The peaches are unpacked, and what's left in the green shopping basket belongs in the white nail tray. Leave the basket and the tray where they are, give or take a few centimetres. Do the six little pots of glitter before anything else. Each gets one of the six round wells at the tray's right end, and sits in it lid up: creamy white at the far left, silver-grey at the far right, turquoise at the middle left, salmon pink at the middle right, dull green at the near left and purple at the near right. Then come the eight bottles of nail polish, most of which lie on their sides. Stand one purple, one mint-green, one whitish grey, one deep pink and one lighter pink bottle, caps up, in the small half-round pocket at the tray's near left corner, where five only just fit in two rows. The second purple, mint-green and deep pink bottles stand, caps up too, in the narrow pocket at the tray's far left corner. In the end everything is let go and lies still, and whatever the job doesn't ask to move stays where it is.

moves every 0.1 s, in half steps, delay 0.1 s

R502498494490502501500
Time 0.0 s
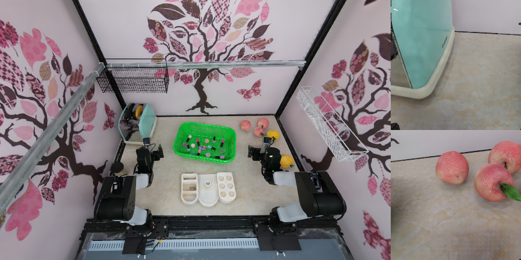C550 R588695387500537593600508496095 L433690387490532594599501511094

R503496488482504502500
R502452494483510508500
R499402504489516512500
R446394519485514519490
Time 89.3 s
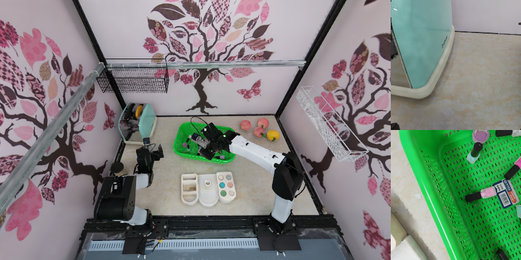C550 R503682375464587534560493580037 L433690387490532594599501511094

R411500618506542516500
R413520612504538515500
R416536607504534515500
R436558585502526511500
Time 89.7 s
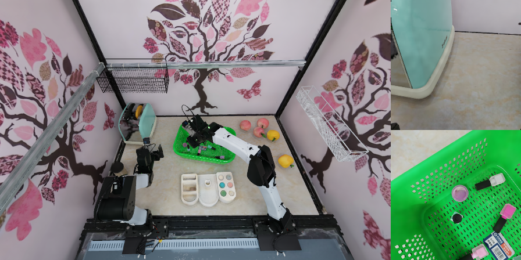C550 R487686394463583543573497568037 L433690387490532594599501511094

R451572566500522507500
R473570540499514502500
R481558528501510503500
R493544514500506500500
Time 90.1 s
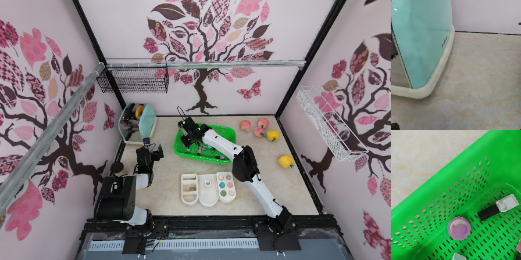C550 R482700400467584542578500562037 L433690387490532594599501511094

R495536511
R498530511
R499522509
R494494513506502502500
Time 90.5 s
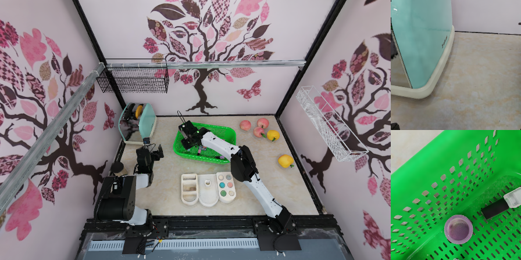C550 R482706400468586541579500561037 L433690387490532594599501511094

R492488516508502503500
R493488514508502503500
R494492513506502502500
R493494510
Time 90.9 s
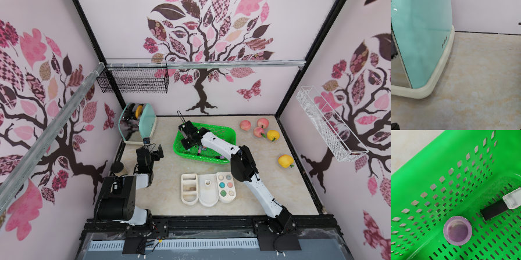C550 R482705401468585542579500561037 L433690387490532594599501511094

R494496508
R497498505
hold
hold
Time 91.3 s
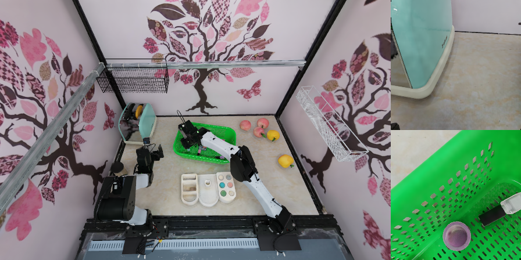C550 R481705402468584544580499561037 L433690387490532594599501511094

hold
hold
R494510508501502503500
R486520517502506504500
R489536517501506503500
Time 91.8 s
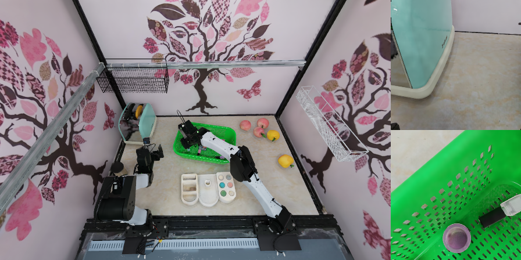C550 R480705403467583545580499560037 L433690387490532594599501511094

R494546508498504499500
R502534501
R500518500
R500508500
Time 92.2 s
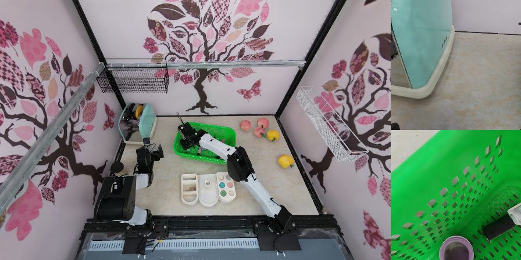C550 R480711404468584545581499559037 L433690387490532594599501511094

R501508498
R501510498
R501512498
R502518497
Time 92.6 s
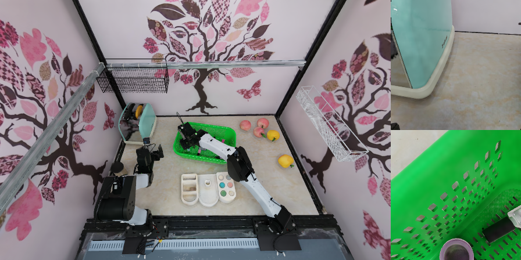C550 R479710404468583546581500558037 L433690387490532594599501511094

R502522497
R502528497
R505532496
R506534494
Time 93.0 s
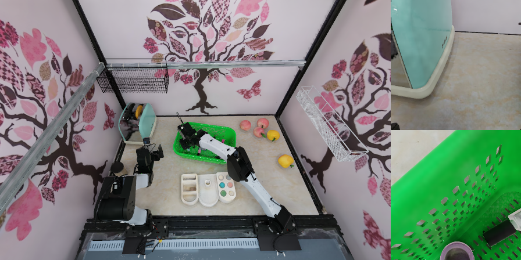C550 R479711405467582546581500558037 L433690387490532594599501511094

R507530493
R506522494
R506520494
R507518493
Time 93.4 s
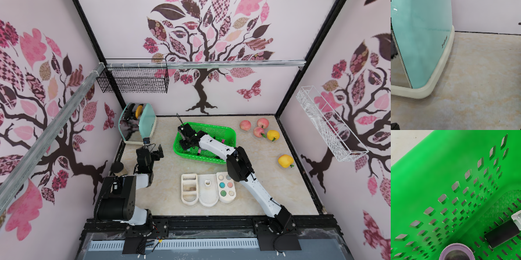C550 R479712405467582546581500558037 L433690387490532594599501511094

R507518493
R504516493
R502506497
hold
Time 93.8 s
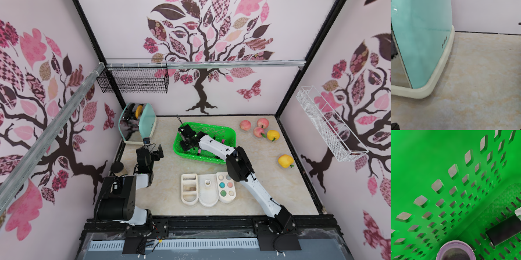C550 R480715404468583545581499558037 L433690387490532594599501511094

hold
R500500500500500500483
R500500500500500500484
R501502498498500499492
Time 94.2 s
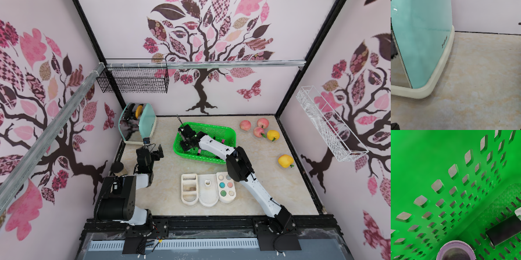C550 R480715404468583545581499558027 L433690387490532594599501511094

R502502497498500499494
R501478498500500500494
R501452498503500502494
R500400500509500508504
R497350501514500514500
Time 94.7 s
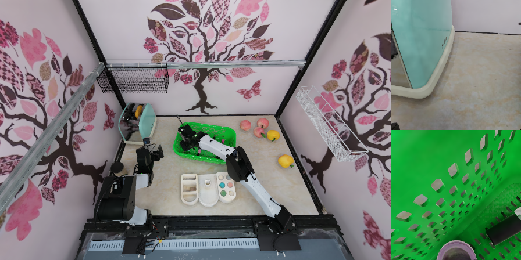C550 R480715404469584545581499558027 L433690387490532594599501511094

R499290494522498522500
R499238490529498529500
R518232462530496530500
R540260430525494524500
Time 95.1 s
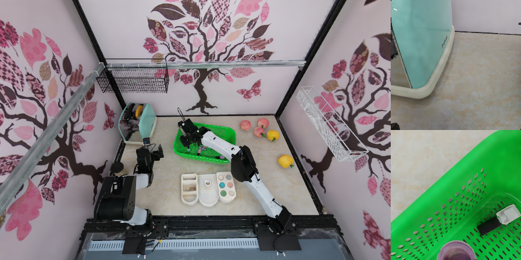C550 R480689403461576552581501559027 L433690387490532594599501511094

R566338398513492513500
R574392386507492507500
R586448375502492501500
R590468370500490500500
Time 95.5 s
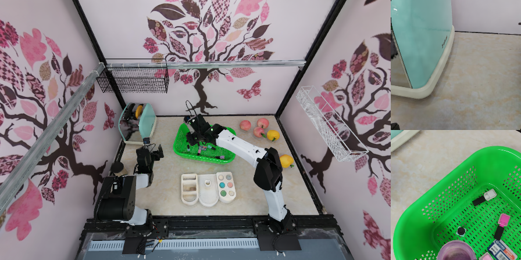C550 R493674384460576551579501561027 L433690387490532594599501511094

R595476366502490501500
R595476366501492503500
R597480365502492504500
R600488369502492504500
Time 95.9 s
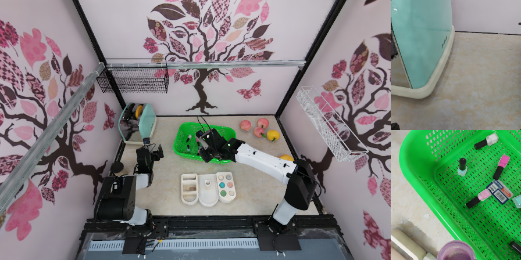C550 R510677360461580545576500565027 L433690387490532594599501511094

R604506370499492502500
R606518374498492499500
R606536378498488499500
R605550383498484496500
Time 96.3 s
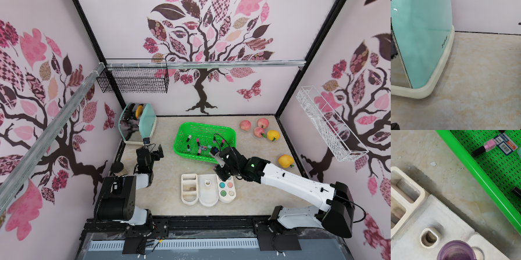C550 R527681338460581542572500569027 L433690387490532594599501511094

R591564404499484497500
R571570423500482500500
R546572449500484500500
R527568470502484501500
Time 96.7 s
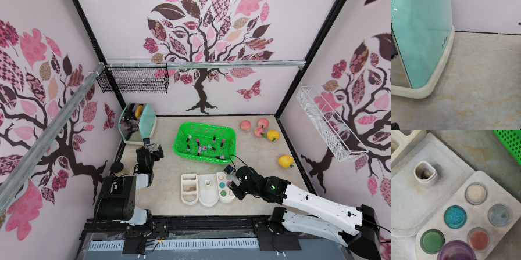C550 R542695324461584538568499573027 L433690387490532594599501511094

R509552487502488504500
R502542494504490505500
R493516500504492508500
R488496504506494509500
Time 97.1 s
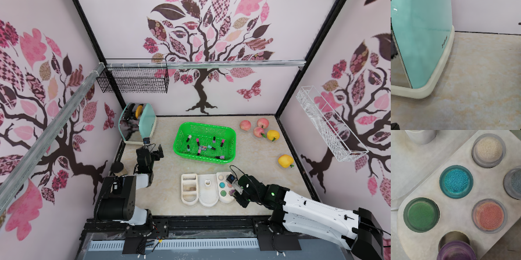C550 R545705321461585535565498576027 L433690387490532594599501511094

R491490503504496508500
R493492503503496507500
R496492502503496507500
R497494501502496504500
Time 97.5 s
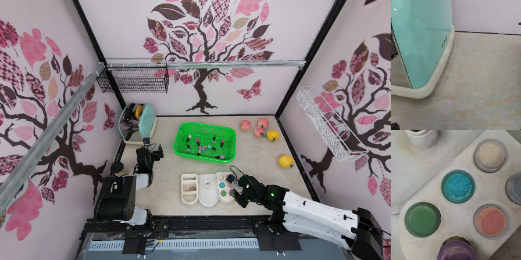C550 R544704322460585535564499576027 L433690387490532594599501511094

R497494501
R497494501
R499496502
hold
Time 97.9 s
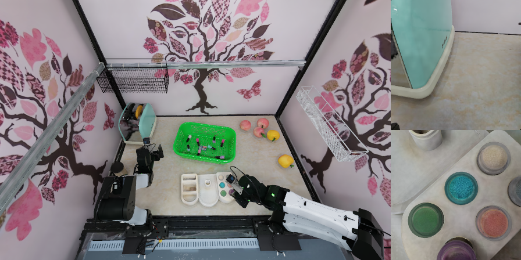C550 R544704322458584535563499577027 L433690387490532594599501511094

hold
hold
hold
R499502502 L503506495488502499500
R498504506 L505512489478504497500
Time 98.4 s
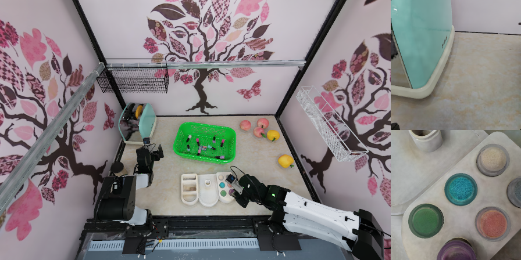C550 R544703322458584536563499577027 L433691387490533594599501511094

R499508504499502497500 L515494496469504496500
R502516501497502493500 L523472506466506494500
R504520498495500489500 L556456521458510494500
R507522497495500489500 L587460525447514493500
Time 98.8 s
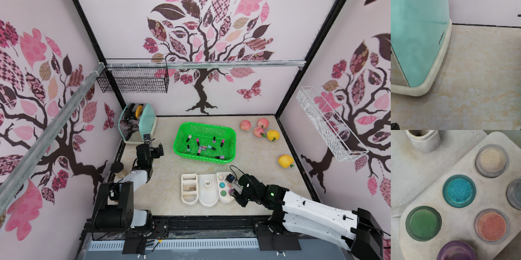C550 R544705322459584535564499577027 L436684390493543590600500508094

R507516497496502492514 L621472516437520497485
R505512496497500493510 L633488503431520499485
R509512494497500493506 L639526483421524510473
R513506492497500493500 L639548468417526516481
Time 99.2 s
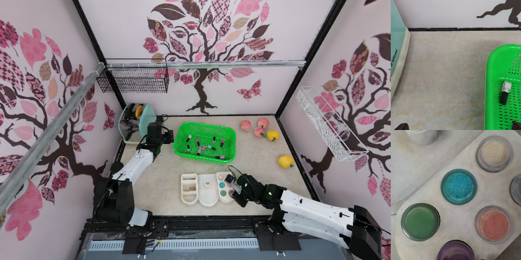C550 R544706322461586534564499577037 L461670399509560579600497491070

R508488481496486492500 L622576461411530525472
R505472472494470491500 L604592456408532530481
R496436488495456489500 L568600459410530531477
R488406511495448489500 L545598458412530530486
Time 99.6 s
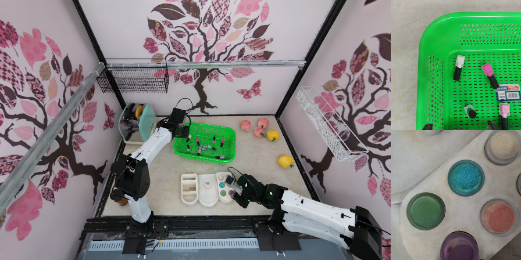C550 R544703320461587529556498583037 L484678401513585551597501474036

R494408534493452488500 L518592459424526526493
R505430539488456485500 L504586462435522521500
R513458516487464487500 L489580452447516518500
R509466497489470491500 L485572451459510514500
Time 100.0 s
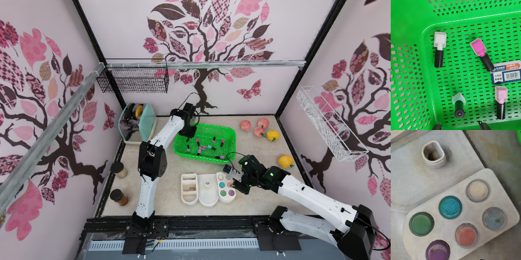C550 R543689332460589523543496590037 L488690402508597525593502464030

R503478481492476494500 L483548453472506510500
R502488479491484496500 L489528466481504507500
R501496481491490496500 L490522472484504506500
R500498486492494497500 L491520474485502504500
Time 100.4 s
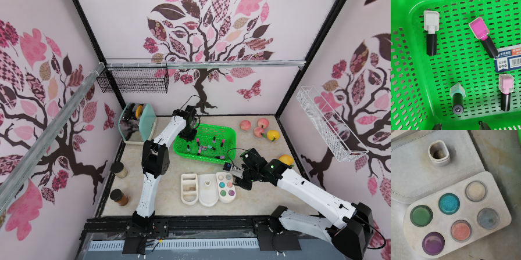C550 R544687330460590518534497594037 L488693399506598518592502462030

R499496490494496498500 L491520477485502504500
R498494492494498498500 L491520477485502504500
R498494492 L493518481488502504500
R499496494 L495512489493500503500
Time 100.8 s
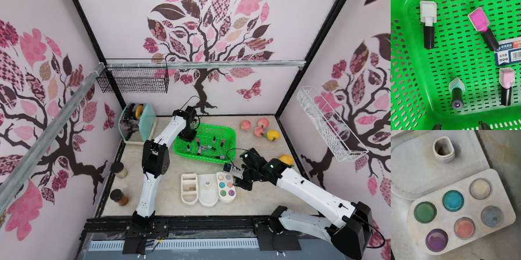C550 R544686330460590516533498594037 L487695396505599513592501461030

R501500496 L496504495
hold
hold
hold
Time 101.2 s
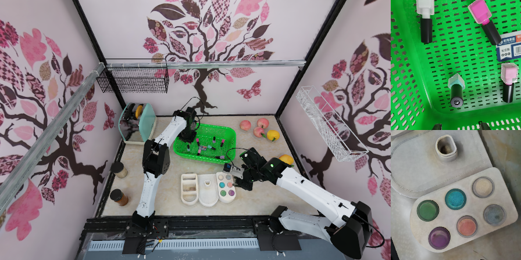C550 R544686329461591515533499594037 L487696396504599512592501461030

hold
hold
L501494503
L502494504
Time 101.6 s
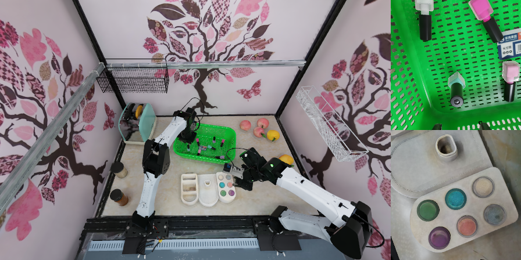C550 R544686329461591515533499594037 L486697395504599511592501461030

L501494506
L503508509501502498500
L507522514
L505540511
L502556508
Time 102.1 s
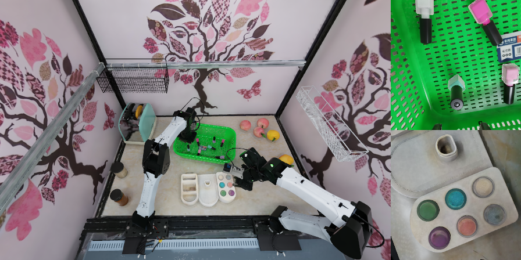C550 R544686329461591515533499594037 L487697397505599513592501461030

L500564500494502501500
L500552500
L503534507
L502526504
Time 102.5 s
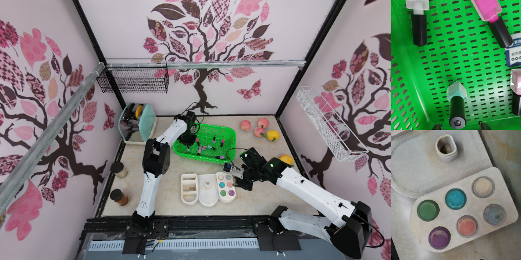C550 R544686329461591515533499594037 L486705395504599511592501460030

L503514507
L501514503
L500514500
L500514500
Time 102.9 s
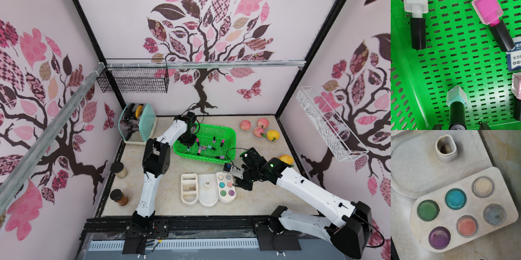C550 R544686329461591515533499594037 L487705396504599512592501460030

L501514498
L499514497
L498510499
L500504500
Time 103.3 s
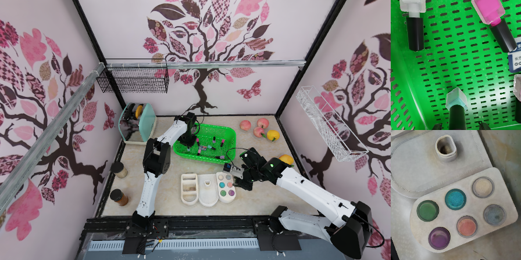C550 R544686329461591515533499594037 L487706396504599511592500460030

hold
hold
hold
hold
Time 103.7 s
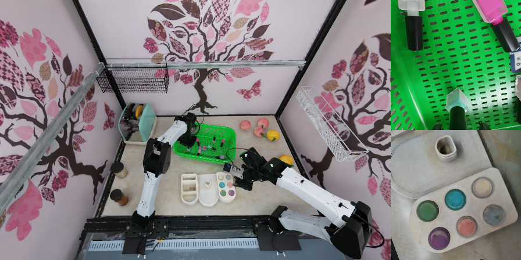C550 R544686329460591515533499594037 L487707396504599510592500460030

hold
R499488512498510499500 L500498500500500500478
R502474523498522496500 L500498500500500500478
R489464563498536496500 L497498493497500501490
R482460591496544495500 L495500489494500501494
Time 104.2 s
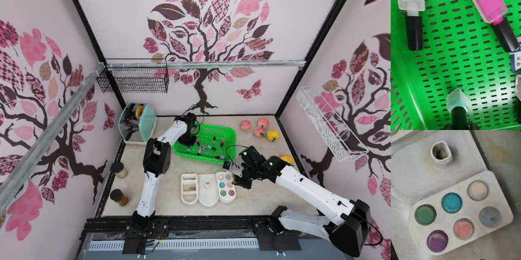C550 R542682333461590518540499592037 L487707396504599510592500460014

R475472628494554494500 L494480487493500503494
R475482652494560491500 L493458486493502503494
R481496665496564492500 L499416494500504500490
R485502670497566493500 L503386499508504496490
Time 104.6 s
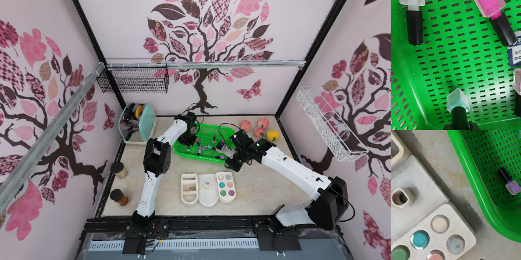C550 R535679356469592524563501578037 L487702396504600509591500459014

R493512669497572493500 L503360481516506491490
R496518668497576493500 L498348456518510491490
R500526659497580493494 L494346416521512487490
R505532650497584493494 L494340390526512486490
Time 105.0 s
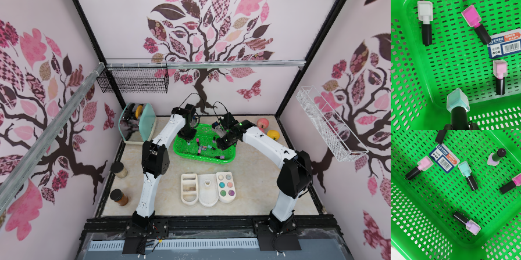C550 R530681386480592532586501551034 L486684394508598516590500457014

R506538631499584494495 L497368368527512485490
R505540619501582496500 L507396367530514484490
R504548584501568496500 L511442365528514483490
R502556562499556494500 L510470370528512480490
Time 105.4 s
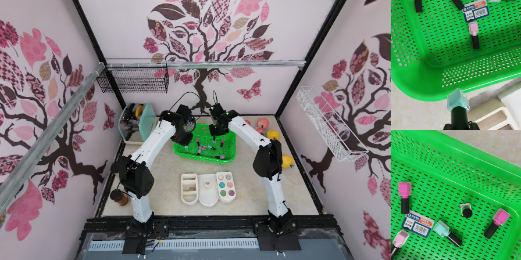C550 R525686409491591540599502517030 L484668370515596525587500450014

R512560522494538491500 L506508376522512481490
R517556504492526490500 L506530386519512482490
R521540490492516490500 L506556420511508491490
R518526491497510491500 L507572450502506497490
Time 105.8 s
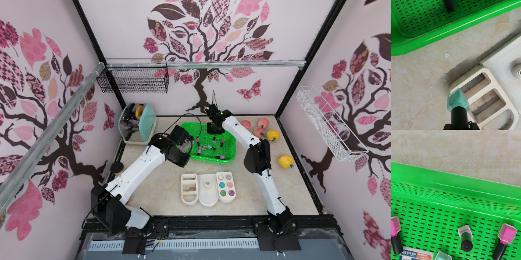C550 R526693413498592539600502501030 L482676346520594526582498443014

R516522491497506491500 L509568482497502501490
R513516494498504492500 L508564498495500504490
R508504498500502493500 L509548504495498504490
R508504498500502493500 L509544504494498506490
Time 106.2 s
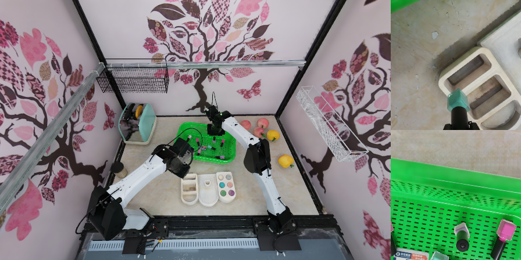C550 R527695412500593538600501499030 L482688343516597520581498442014

R508504498499502494500 L508524503
R505504496 L506510502
R502504497 L504498501
R501504496 L503496499
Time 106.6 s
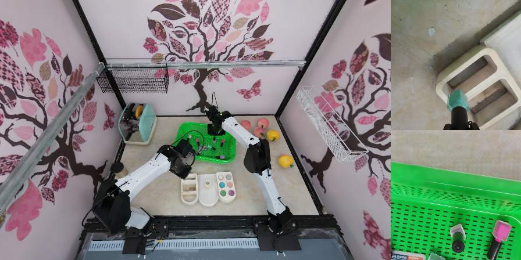C550 R528695412502592538600498498030 L483692344515597517582498442014

R499504497 L503498499
R498504499 L504498498
R497504501 L501496498
R497504501 L501494498
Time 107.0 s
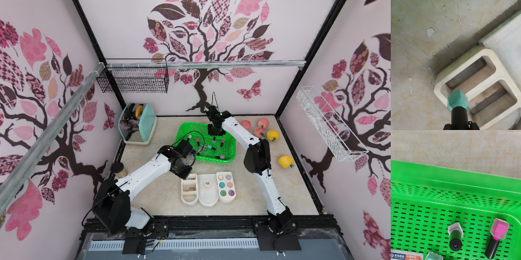C550 R528695412503593538600498498030 L483692343515597517582498442014

R497502501 L500492500
L499492502
L499496502
hold
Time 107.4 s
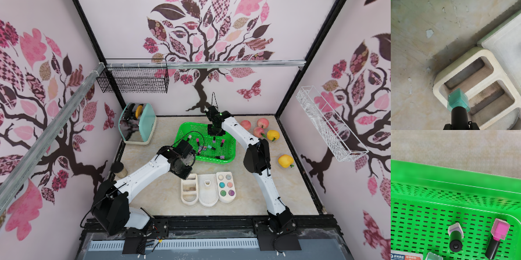C550 R528696412503593537600498498030 L483691343516597519582498443014

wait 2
R497512505501496503500 L501504503501504498490
R492524512498496506500 L502508504
R495540511497496505500 L502512504501506496490
R500556507495496504500 L504512505501508496490
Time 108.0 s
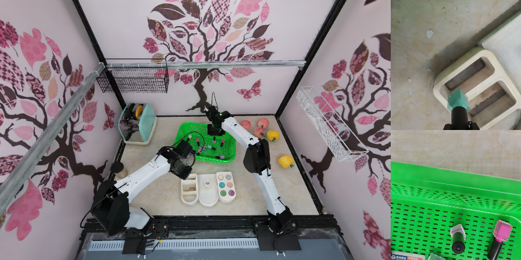C550 R527697412501593538600499498030 L483692343516597519581498442014

R506558502494496501500 L501514506499506497490
R508554498496498499500 L498514506
R505530503 L499510504
R503512507 L501508503
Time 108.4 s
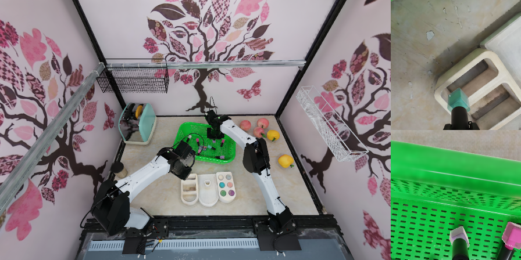C550 R527705411502594534600498499030 L483694344516597519581499441014

R503504509 L502504504
R506504506 L503504502
R507504504 L502504501
R505504503 L502504501
